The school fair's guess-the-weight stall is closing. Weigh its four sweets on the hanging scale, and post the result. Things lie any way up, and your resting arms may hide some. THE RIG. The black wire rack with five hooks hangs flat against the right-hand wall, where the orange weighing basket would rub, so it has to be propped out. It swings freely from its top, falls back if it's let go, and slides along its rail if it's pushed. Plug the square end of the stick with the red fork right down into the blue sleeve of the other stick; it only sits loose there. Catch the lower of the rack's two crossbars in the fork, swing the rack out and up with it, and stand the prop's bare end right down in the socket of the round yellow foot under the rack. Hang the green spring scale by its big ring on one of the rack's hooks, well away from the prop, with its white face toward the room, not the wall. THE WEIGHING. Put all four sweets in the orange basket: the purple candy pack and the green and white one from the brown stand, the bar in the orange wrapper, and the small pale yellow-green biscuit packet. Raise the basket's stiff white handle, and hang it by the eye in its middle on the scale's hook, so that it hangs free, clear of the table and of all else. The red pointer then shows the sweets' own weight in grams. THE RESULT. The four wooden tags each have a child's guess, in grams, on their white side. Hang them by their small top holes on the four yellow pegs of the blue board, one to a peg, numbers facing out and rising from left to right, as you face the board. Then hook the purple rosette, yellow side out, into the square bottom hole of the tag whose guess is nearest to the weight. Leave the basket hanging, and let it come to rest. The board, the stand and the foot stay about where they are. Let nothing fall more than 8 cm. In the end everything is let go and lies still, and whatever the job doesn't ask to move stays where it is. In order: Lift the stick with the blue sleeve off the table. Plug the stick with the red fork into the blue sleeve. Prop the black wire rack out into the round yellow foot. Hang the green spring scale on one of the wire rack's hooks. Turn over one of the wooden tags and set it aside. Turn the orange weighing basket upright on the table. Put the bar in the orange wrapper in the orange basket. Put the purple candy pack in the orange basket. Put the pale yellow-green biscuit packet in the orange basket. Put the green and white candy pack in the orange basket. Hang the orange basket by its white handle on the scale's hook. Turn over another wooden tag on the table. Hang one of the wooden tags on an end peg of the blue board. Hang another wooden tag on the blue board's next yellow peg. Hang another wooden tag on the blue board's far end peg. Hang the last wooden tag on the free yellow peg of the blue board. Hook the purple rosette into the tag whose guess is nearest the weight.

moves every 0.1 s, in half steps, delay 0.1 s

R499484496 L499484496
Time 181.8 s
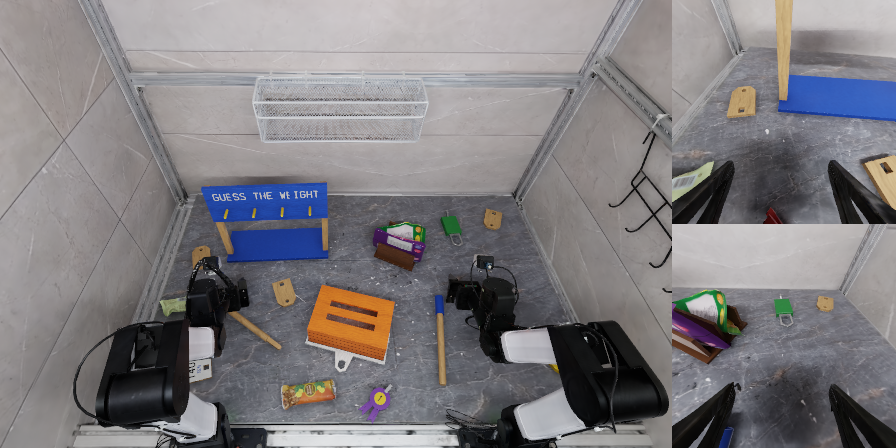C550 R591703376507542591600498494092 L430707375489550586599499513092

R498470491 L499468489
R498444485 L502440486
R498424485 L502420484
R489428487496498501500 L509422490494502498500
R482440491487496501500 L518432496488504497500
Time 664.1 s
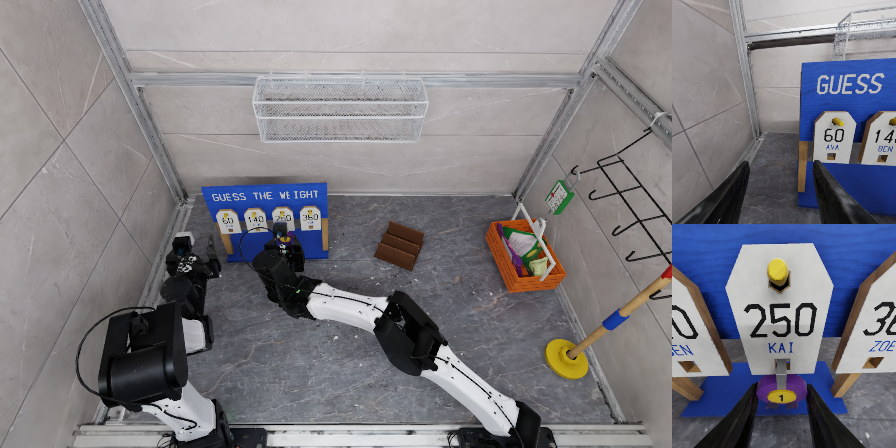C550 R469690399495519598600503504045 L419672386487492599599504514062

hold
hold
R499502504
R500502506
R500502508
R501500511
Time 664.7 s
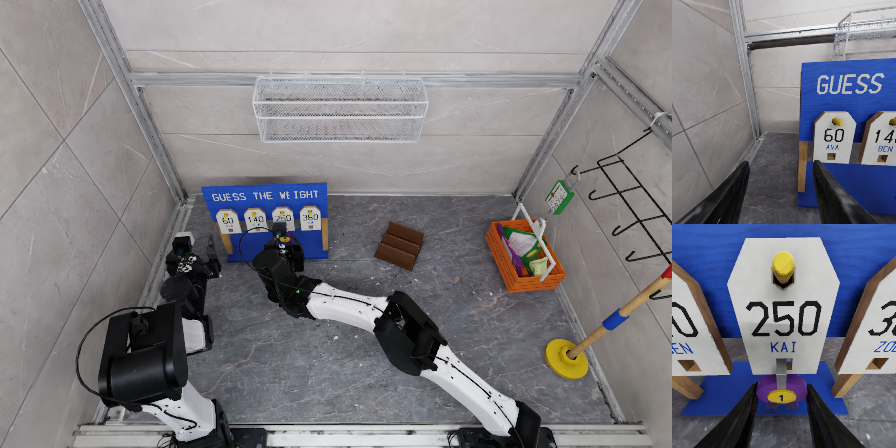C550 R468690400494519598600502505045 L419672386487492599599504514062

R501498511
R501498511
R500498506
hold
hold
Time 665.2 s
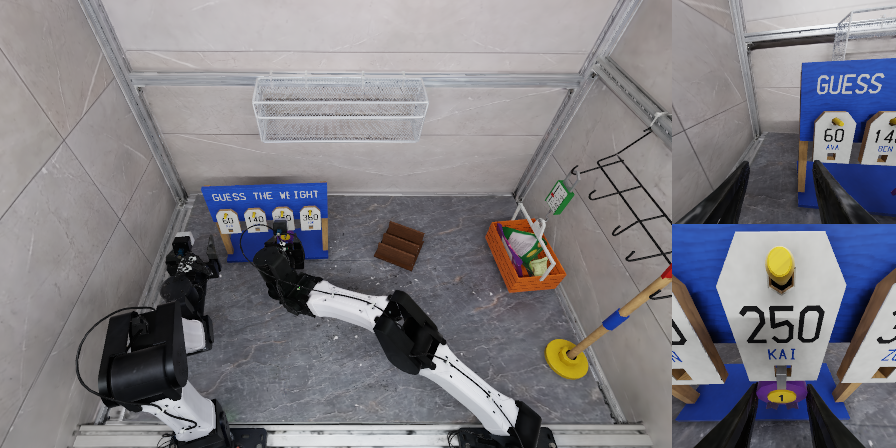C550 R468690401495519598600502505045 L419672386487492599599504514062

hold
R499504502
R500506500
R500510500
R500510500
R500508500
R500506500
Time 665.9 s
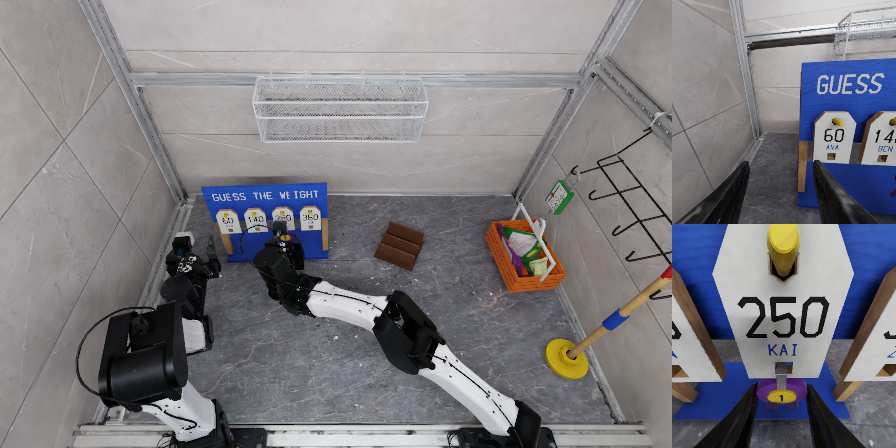C550 R468691401495520598600501505045 L419672386487492599599504514062

R502504501
hold
hold
hold
hold
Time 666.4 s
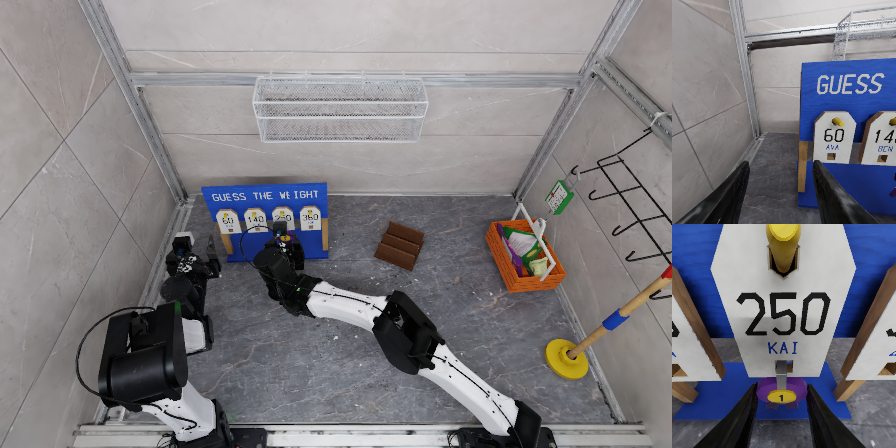C550 R468691401494519598600502505045 L419672386487492599599504514062

hold
hold
hold
hold
R500502500499500498520
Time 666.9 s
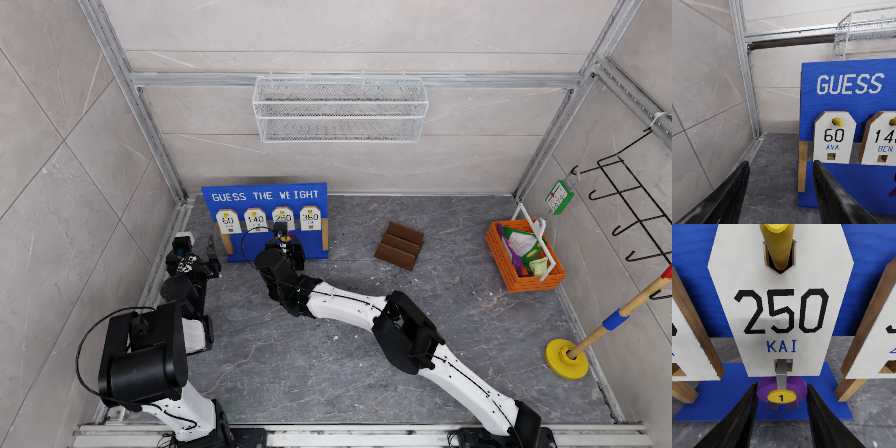C550 R468691402494519598600503505045 L419672386487492599599504514062

R500502500499500498520
R500502500499500498518
hold
hold
hold
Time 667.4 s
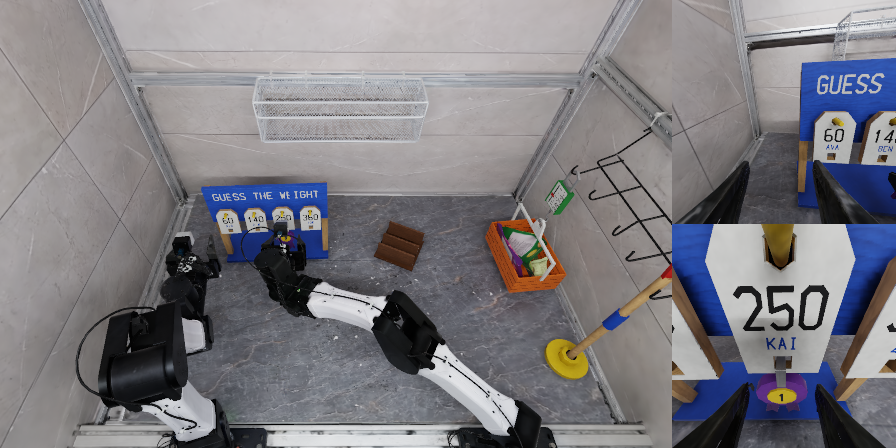C550 R469692401495519598600502505063 L419672386487492599599504514062

hold
hold
R496492482
R495490464
R498488444
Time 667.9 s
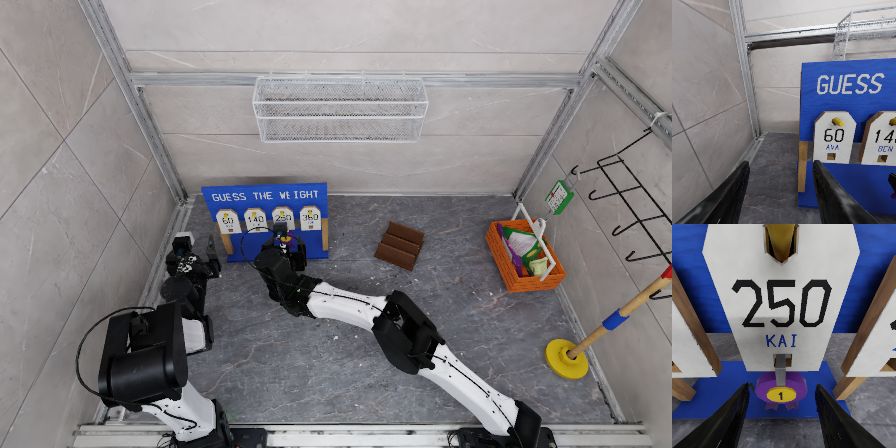C550 R469694401495521598600500505063 L419672386487492599599504514062

R499470434
R493432432509500513500
R491402448513502522500
R498396462514504524500
R503408472512506524500
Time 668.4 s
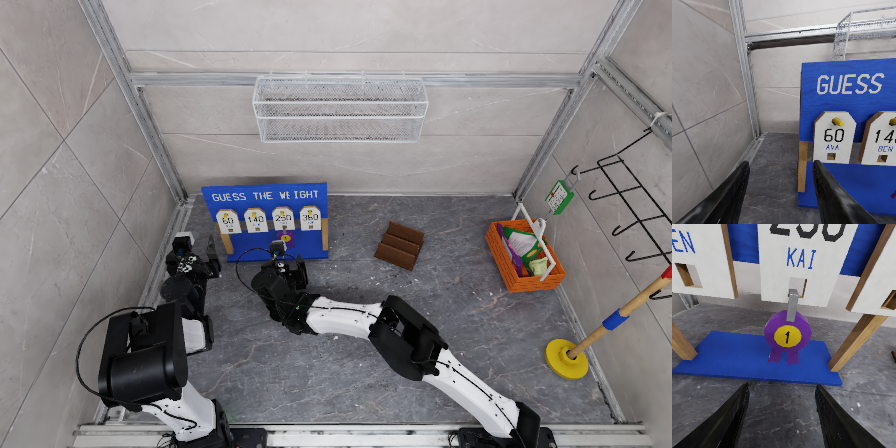C550 R468699391493524597599494508063 L419672386487492599599504514062

R507428473509506519500
R503438472508506517500
R500438469509504515500
R500436469508504517500
R502432468508504517500
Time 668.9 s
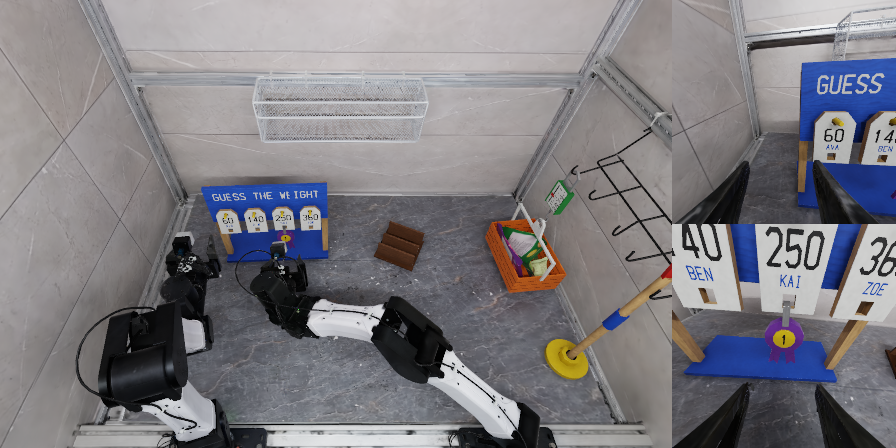C550 R469698387494524597600494508063 L419672386487492599599504514062

R500430475510504517500
R501430482510504517500
R502434486510504517500
R503438488509504515500
R503438488509504515500
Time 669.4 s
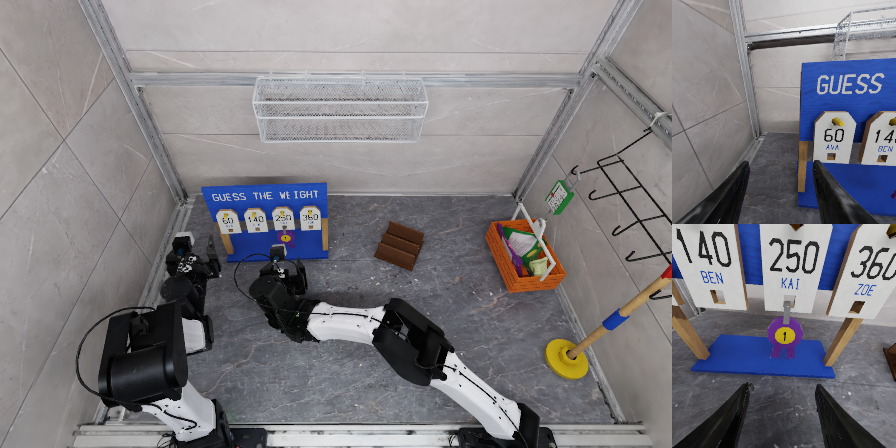C550 R469697386494523597600495508063 L419672386487492599599504514062

R501436488509504515500
R499440489507504514500
R498458493505502512500
R499484498502502507500
R500506500
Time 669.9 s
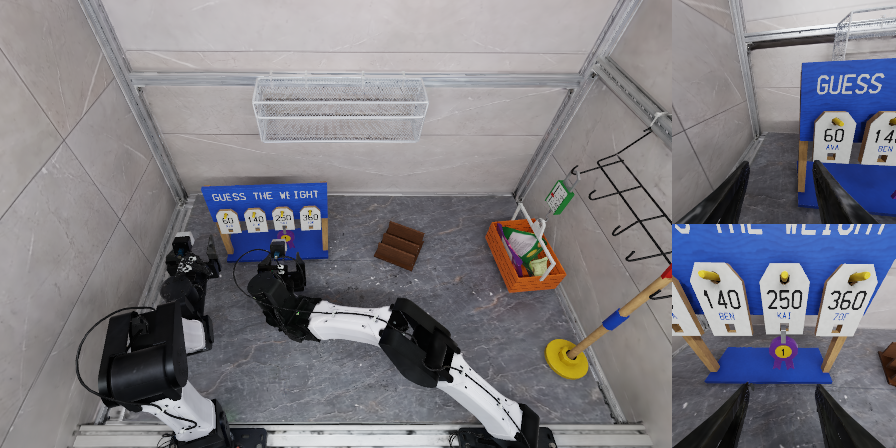C550 R469687384494518598600503506063 L419672386487492599599504514062

R501514502
R501514502
R499514502
R499514502
R499514502
R499514502
R499514502
R499514502
R499512502
R499512502
R499512502
R500512500
R500512500
